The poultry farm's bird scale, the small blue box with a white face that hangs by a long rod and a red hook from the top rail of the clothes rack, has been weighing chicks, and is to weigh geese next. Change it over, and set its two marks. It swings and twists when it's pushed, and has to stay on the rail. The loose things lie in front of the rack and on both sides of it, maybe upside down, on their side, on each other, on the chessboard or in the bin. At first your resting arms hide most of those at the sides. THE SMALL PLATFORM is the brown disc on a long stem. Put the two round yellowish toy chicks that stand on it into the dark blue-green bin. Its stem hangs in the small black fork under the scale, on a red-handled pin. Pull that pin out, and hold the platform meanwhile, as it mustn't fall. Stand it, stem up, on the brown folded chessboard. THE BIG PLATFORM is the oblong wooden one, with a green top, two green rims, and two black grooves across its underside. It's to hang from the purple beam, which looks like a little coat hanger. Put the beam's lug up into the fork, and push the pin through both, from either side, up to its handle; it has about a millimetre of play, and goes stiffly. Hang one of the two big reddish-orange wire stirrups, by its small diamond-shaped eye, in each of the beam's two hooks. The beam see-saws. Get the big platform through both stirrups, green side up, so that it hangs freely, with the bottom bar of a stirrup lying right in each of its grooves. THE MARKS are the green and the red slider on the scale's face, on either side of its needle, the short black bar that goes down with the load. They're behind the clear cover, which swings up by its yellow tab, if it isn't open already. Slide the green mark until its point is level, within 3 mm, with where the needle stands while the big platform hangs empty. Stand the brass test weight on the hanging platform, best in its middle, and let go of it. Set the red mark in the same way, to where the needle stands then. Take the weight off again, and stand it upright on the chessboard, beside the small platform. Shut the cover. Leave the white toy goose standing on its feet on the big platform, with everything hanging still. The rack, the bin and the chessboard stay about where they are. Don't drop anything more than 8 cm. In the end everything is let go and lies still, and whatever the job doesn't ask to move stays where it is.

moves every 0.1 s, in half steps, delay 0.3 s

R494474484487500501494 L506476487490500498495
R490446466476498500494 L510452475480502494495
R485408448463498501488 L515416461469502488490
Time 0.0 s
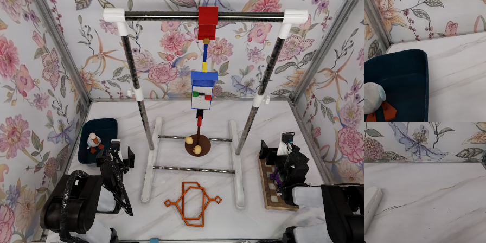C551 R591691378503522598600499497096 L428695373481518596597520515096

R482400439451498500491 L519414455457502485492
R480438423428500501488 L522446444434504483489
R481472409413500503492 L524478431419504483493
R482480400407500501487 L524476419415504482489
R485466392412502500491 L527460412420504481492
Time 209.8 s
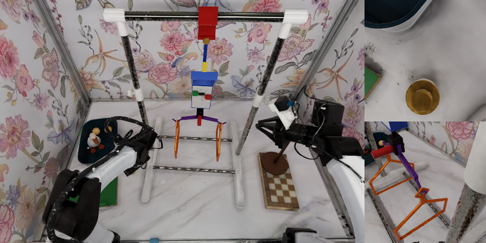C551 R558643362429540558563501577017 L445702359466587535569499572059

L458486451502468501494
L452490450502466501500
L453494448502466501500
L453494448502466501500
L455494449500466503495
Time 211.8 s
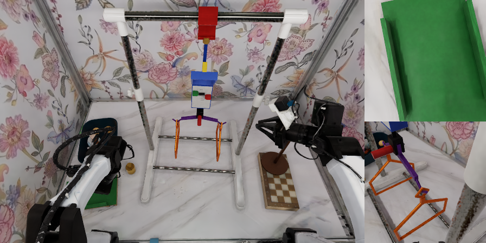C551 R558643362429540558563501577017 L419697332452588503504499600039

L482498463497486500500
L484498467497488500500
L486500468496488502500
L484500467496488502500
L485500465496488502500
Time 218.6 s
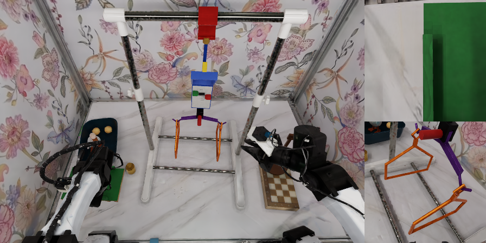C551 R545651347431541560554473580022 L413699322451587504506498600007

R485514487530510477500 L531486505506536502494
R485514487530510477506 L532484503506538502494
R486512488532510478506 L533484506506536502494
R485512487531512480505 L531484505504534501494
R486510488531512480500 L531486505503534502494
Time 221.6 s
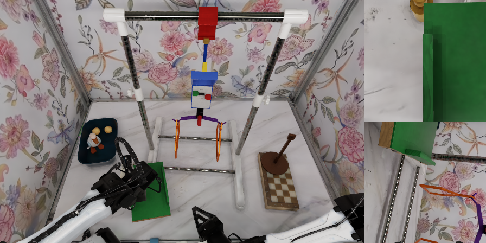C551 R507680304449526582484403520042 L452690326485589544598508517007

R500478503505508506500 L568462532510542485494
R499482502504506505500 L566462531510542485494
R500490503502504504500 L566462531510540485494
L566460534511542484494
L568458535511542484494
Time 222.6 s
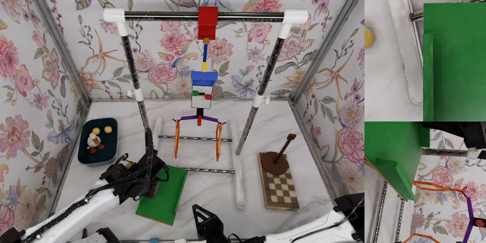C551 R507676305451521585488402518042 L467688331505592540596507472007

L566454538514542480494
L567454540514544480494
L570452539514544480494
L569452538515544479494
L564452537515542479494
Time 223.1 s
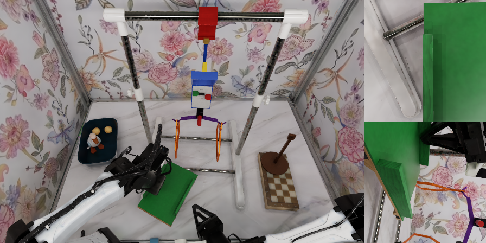C551 R507676305451521585488402518042 L472687333513592536589505454007

L564452537513542478494
L566452538513542478494
L564452537513542478494
L561454535513540478494
L554454530515536479494
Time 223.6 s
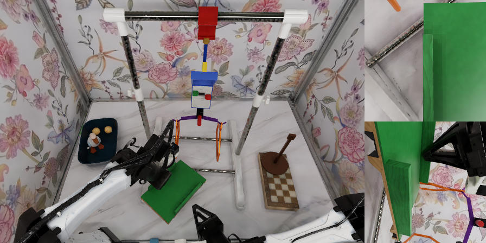C551 R507676305451521585488402518042 L479686338523593529575502434007

L551454528515530479494
L548454526515528479494
L548454529513526478494
L548454529512524479494
L545456526512522479494
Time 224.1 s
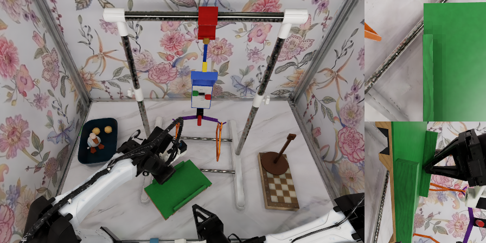C551 R507676305451521584488402518042 L484686341530593524562500421007

L540458520512516479494
L531458514512512479494
L529458515511510481494
L527458517511508481494
L527460517511506481494
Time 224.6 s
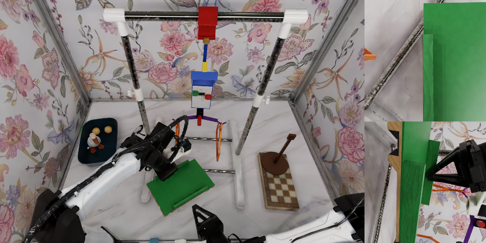C551 R507677305451522584488402518042 L487685343533592520554499416007

L526464515511506484494
L518474510509504487494
L511480505506502492494
L503486502503500495494
L500490500
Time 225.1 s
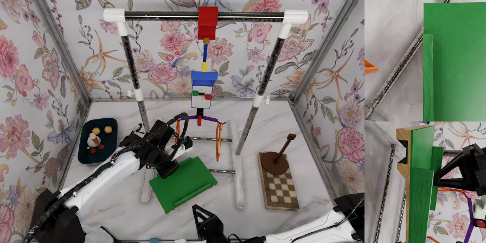C551 R507677305451522584488402518042 L490682344539590522552498414007

L498494499
L498498499
hold
hold
hold
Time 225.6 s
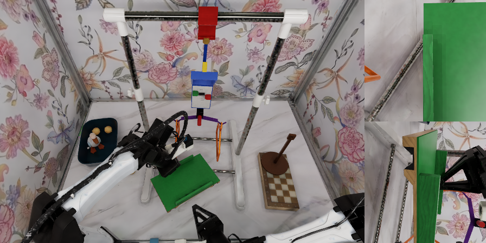C551 R507677305451522584488402518042 L491680345542588523551499414007

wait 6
R490502515
R478506531499502502500
R471508545
R468512543500500500500
R467510533
R470506523
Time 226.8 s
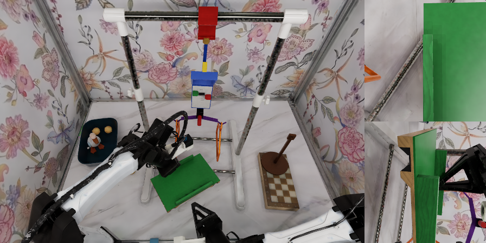C551 R505677308452522585490402519042 L491680345542588524551499414007

R476502517
R480502515
R483504515
R483506515
R484506516
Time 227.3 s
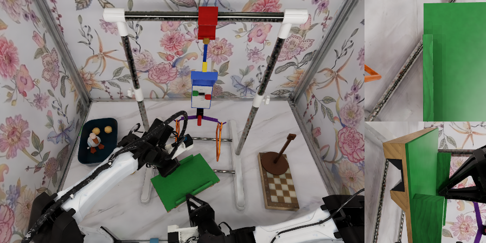C551 R501679314452522585491402520042 L491680345542588524551499414007

R483506517
R486504512
R487502508
R489500502
R492500501
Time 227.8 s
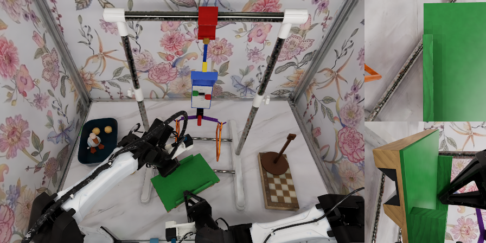C551 R500680317452522585491402520042 L491680345542588524551499414007

R493500503
R493500503
R493500503
R494498501
R496496499
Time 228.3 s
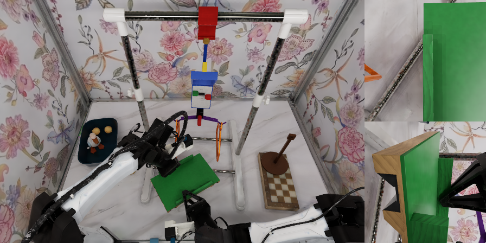C551 R499680318451522585490402520042 L491680345542588524551499414007

R497492500
R497492500
R497494500
R497494500
hold
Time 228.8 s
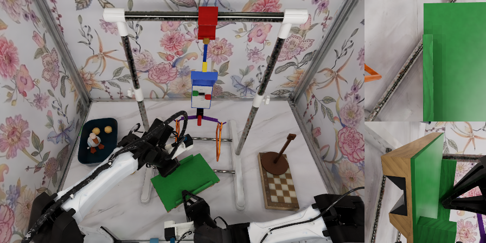C551 R499681318451522584489403519042 L491680345542588524551499414007

hold
hold
R500500500499502502460
R500500500499502502460
R500496500500502503475
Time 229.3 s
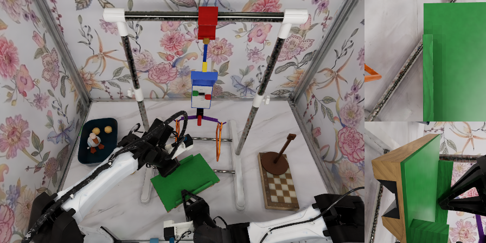C551 R498680318451522584489402519042 L491680345542588524551499414007

R500496500500502503475
R500498500500502503474
hold
hold
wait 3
R502496501
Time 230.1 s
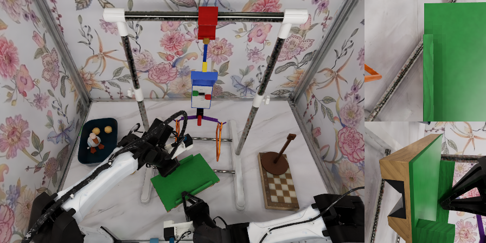C551 R498680318451522584489402519027 L491680345542588524552499414007

R502496501
R502496501
hold
hold
hold
hold
R502496501
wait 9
L500500500500500500526
L500500500500500500526
L499500502500500500520
R497500498
R495502497
R495502497
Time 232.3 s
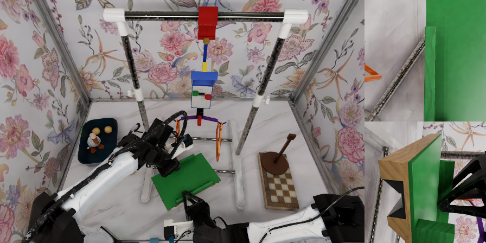C551 R499680318453521586491402519027 L491680345542588524551499414031

R511516488492498501490 L501478498
R525528478486500502490 L500454500
R539542479482508502490 L496434502506500495500
R550558481482514495490 L493424507511500488500
R552566495486524488490 L483446503514498480500
R551562507491530484490 L477456501517498475500
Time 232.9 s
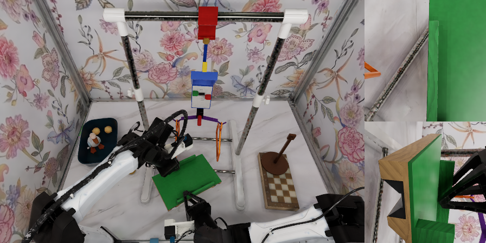C551 R500679317452522585495403522027 L491678345541588523551498414031

R543552515497534483490 L480464501522500469500
R538546519501534481490 L486470502524502468500
R537544523505536479490 L493470510526502467500
R540540530509538477490 L495466514528504466500
R540536533512538476490 L496462517530504467500
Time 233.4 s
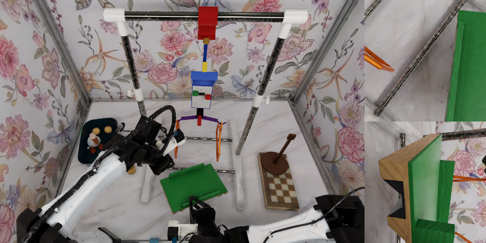C551 R504685316461530587499405532027 L486673345547584529555498416031

R543530537514538476490 L496460517530504467500
R546526539514538476490 L497458515531504466500
R544520538517536475490 L495458514533504467500
R545518541519536477490 L494458513534504465500
R545516541520536478490 L494456513534504465500
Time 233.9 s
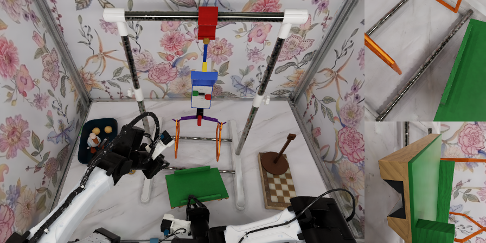C551 R504691319482532593502406533027 L482673345559571538558496418031

R545526541520530478490 L494456513533504467500
R545532536520524478490 L496454512531504470500
R544532531517516475490 L499454509528504473500
R536522522516510477490 L501456508525504478500
R530516516514504476490 L503460507523504482500
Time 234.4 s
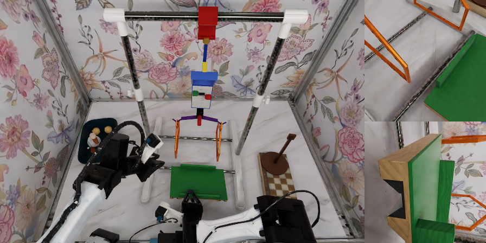C551 R504695325500530596510405529027 L478673346567557547559496420031

R527514514513502475490 L503462507519504484500
R525516513513500475490 L501466506517504485500
R527520514511500474490 L500466503516502487500
R528522512511500474490 L499468502518502488500
R532526513512500469490 L499468502518502488500
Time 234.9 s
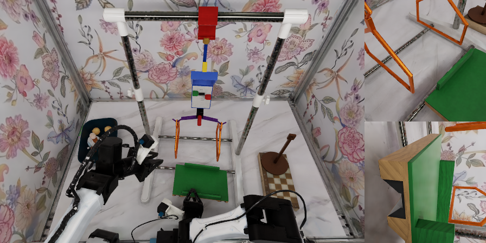C551 R506700328507527596513404526027 L477671347573546551559496419031

R536528511511498466490 L498470503517502490500
R538524509510498465490 L500470503514502490500
R536516508510498465490 L502472501513504492500
R533510508510500468490 L502472501512504494500
R534510507510500465490 L502474501513502495500
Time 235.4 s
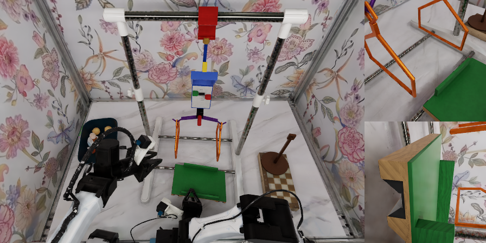C551 R505703329507527596516405525027 L476670348574541553559496420031

R536510508510500465490 L502478501509502497500
R536508508510500465490 L500486500507502497500
R533506506509500470490 L500494500
R527502504505500475490
R517500500503500482490
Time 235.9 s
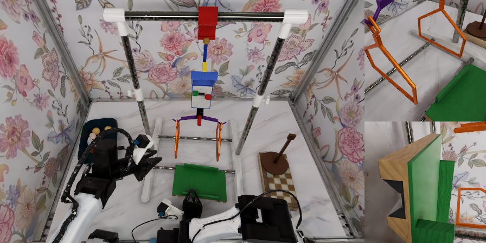C551 R506704330507525596513404524027 L476667348576537554558498419031

R510498500501500491490
R506498499
hold
hold
hold
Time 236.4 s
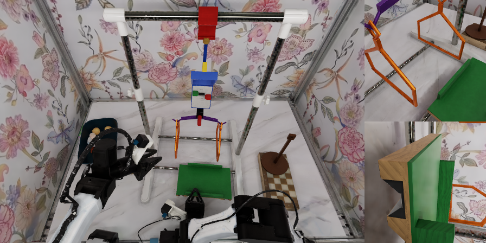C551 R509704330510521597502402521027 L476667348577536554558498418031

hold
R499512509
R500520517
R500518534
R496508548
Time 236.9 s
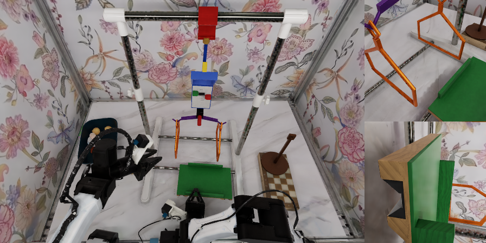C551 R510704330510521597501402521027 L476667348577536554558498418031

R488496555500496507490
R477482557499494512490
R473482557496494512490
R464482558496492512490
R464482558495492514490
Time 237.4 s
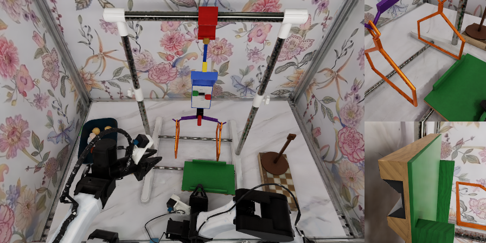C551 R514709337513520597498402520027 L476667348577536554558498418031

R467482558495490514490
R467484558495488514490
R467484558495488514490
R466484559497486515490
R465486561497486515490
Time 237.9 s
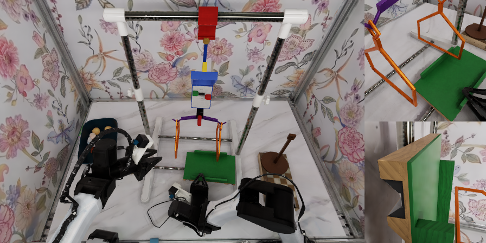C551 R516709349516519597496402520027 L476667348577536553558498418031

R467490558498486513490
R466492549498486513490
R463488543500486514490
R461486531501486516490
R461486529501486516490
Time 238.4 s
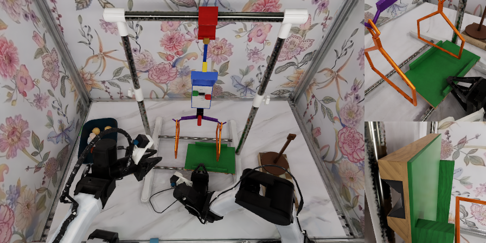C551 R517708359517521596496402522027 L476667348577536553558498418031

R459484527501486516490
R459482530503486517490
R458480532503488519490
R458478532503488519490
R458476532505488521490
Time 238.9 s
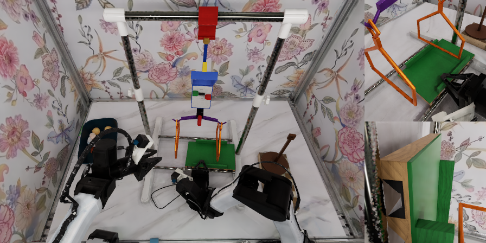C551 R518710364517522596494403523027 L476667348577536553558498418031

R460476526505486521490
R457476519505486521490
R457476516503486519490
R458478515503486519490
R459478513503488519490
